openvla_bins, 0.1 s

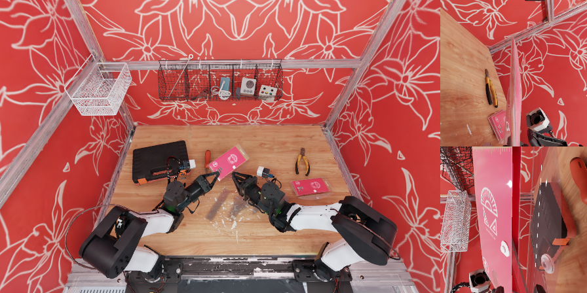R 60 119 815, -65 -51 57, 8 69 72, 22. L -17 112 808, 75 -51 41, 28 -32 -90, 9. Camera 875, -1 -64 -77

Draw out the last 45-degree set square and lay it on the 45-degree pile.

129 128 129 128 129 128 60 127 128 128 128 128 128 15
